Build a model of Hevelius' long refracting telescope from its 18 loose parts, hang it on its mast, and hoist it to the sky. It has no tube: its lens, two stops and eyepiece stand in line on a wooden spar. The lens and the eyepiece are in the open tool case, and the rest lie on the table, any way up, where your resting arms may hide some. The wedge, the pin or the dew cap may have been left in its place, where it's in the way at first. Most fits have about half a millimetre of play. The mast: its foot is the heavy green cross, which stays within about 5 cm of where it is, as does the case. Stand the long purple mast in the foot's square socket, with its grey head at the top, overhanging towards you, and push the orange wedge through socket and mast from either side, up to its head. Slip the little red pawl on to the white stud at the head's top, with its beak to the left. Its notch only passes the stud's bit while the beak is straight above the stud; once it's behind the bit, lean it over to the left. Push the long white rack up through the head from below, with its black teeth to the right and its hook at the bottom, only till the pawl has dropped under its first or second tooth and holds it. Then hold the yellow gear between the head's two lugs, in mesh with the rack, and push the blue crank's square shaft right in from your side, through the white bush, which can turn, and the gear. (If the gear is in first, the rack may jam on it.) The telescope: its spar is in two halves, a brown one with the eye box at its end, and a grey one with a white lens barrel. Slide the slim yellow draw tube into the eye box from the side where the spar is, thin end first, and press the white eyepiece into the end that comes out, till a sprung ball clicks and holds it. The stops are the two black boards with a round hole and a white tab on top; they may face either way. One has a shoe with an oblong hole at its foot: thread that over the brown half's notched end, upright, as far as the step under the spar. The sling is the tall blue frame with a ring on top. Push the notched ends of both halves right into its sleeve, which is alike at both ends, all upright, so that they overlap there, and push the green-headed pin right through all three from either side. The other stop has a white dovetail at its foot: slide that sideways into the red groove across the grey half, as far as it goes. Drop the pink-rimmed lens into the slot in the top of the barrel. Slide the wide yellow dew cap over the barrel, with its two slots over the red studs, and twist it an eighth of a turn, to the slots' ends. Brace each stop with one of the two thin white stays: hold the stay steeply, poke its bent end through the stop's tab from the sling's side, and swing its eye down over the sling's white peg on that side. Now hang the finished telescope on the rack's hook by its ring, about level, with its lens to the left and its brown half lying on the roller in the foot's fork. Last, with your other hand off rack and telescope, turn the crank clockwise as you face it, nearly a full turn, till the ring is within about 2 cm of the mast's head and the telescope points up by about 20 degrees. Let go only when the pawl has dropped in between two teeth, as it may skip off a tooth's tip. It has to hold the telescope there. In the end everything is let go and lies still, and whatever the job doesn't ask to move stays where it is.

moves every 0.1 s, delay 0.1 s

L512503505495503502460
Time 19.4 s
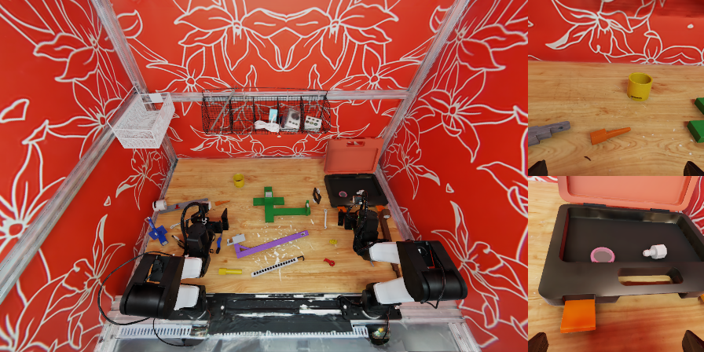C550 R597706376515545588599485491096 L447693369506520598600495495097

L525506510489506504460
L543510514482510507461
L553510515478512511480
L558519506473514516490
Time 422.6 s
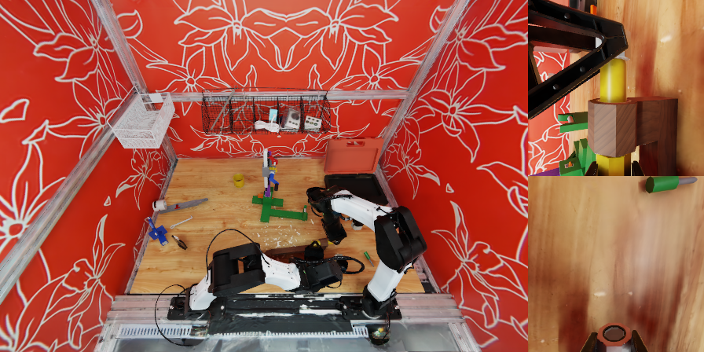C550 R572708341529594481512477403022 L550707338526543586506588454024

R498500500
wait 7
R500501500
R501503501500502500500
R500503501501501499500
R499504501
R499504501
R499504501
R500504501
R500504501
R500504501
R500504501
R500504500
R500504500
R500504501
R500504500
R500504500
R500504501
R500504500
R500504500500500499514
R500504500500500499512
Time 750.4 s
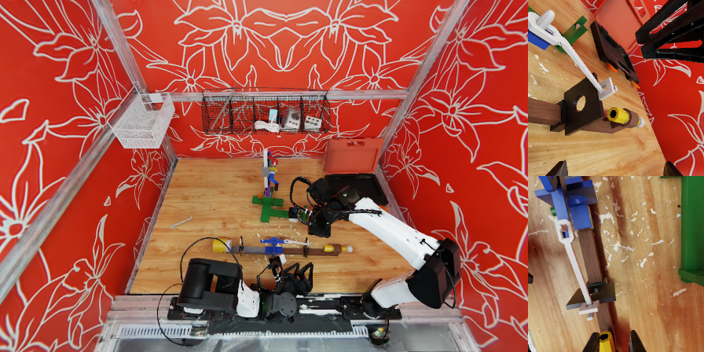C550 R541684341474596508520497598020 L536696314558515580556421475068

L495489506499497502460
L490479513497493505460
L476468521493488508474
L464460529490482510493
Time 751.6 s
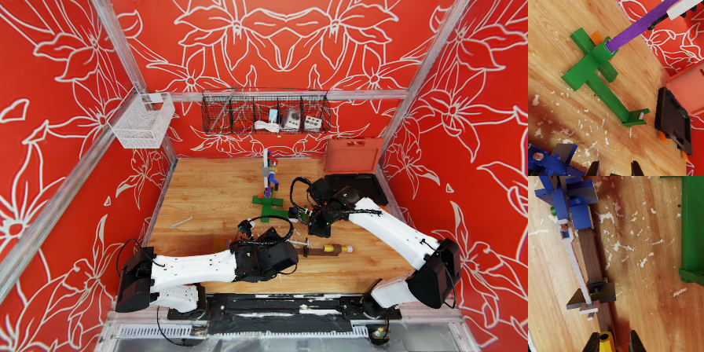C550 R541684341474596508520497598020 L499677339507556582564434540023

L422507514472476501500
L426506512473476497500
L430507510474477494500
L434508509475478492500
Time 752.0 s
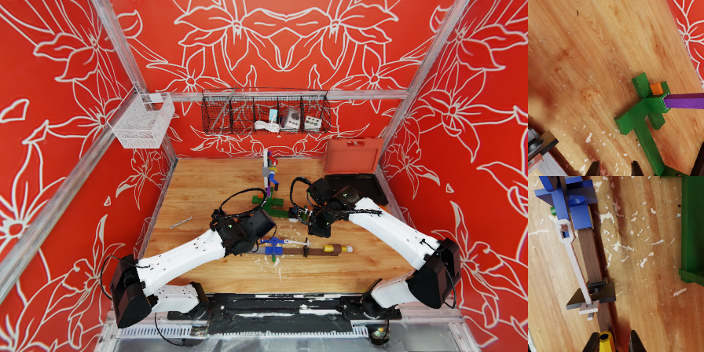C550 R541684341474596508520497598020 L474679347485575564545448573023

L437509508476479490500
L441511508477480489500
L444514509478481487500
L446517509479481486500
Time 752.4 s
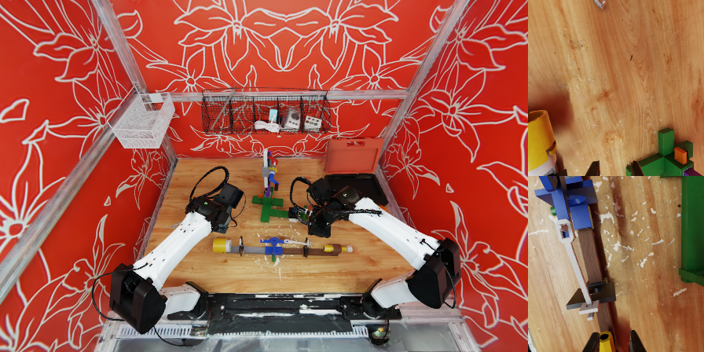C550 R541684341474596508520497598020 L451683354478589541513461591023

L447517509482481485500
L449516510484481484500
L450517511486481483500
L450517512487481482500
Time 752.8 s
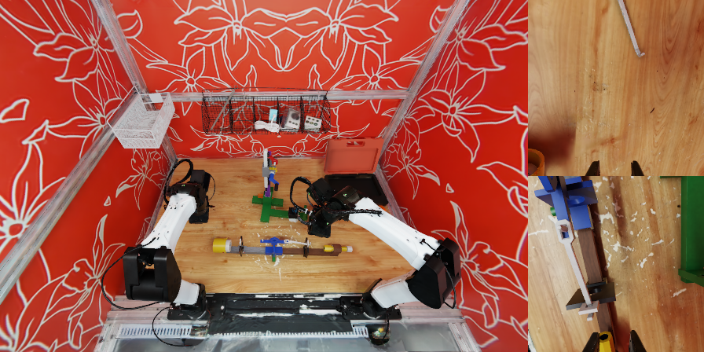C550 R541684341474596509520497598020 L431690359484597520482477596023

L451519511488481482500
L453520510489481482500
L460521507491484484500
L467521505492486486500
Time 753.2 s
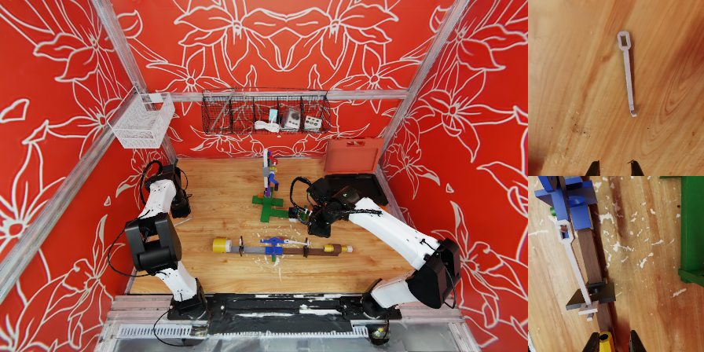C550 R541684341474596509520497598020 L411699365496600508456491589023

L478519500494490489500
L486518499495493491500
L495510496497496494500
L499502498498498496500
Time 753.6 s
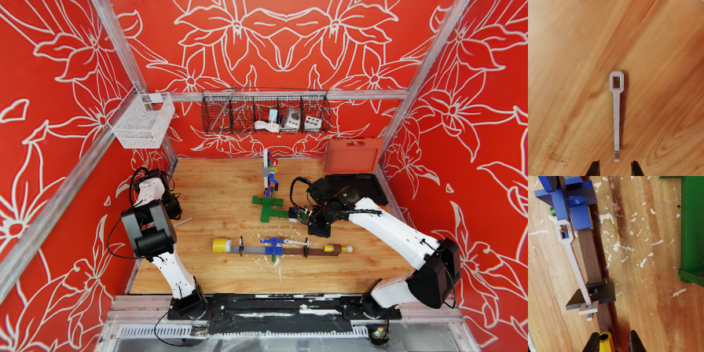C550 R541684341474596509520497598020 L404707366504600503448500585023

L501496499
L501495498
L501495497
L502496496
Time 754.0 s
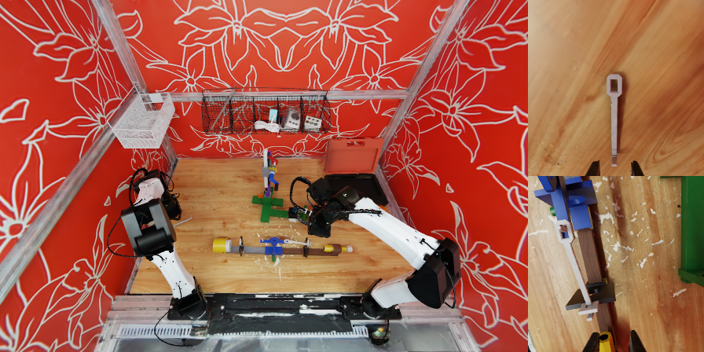C550 R541684341474596509520497598020 L404707367504600504447498585023

L502497495498500498500
L502499494498500498500
L501499495
L501499497
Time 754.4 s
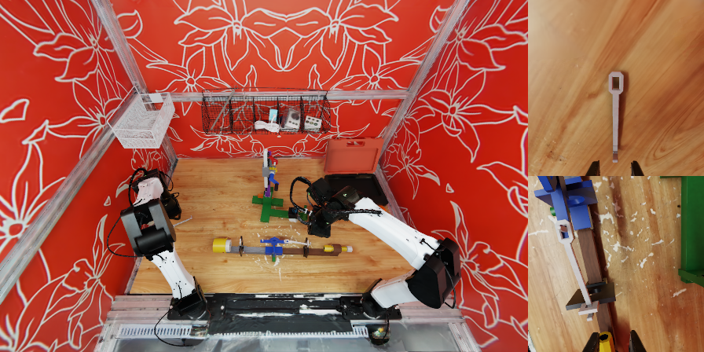C550 R541684341474596509520497598020 L404706366506600503447500585023

hold
hold
hold
hold
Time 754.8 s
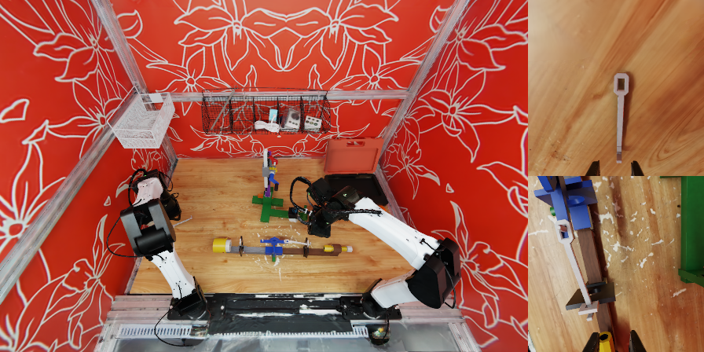C550 R541684341474596509520497598020 L405706366507600503447501585023

L500506502
L501512503500501501500
L500520503
L500526502
L500525500499502501500
L501522500
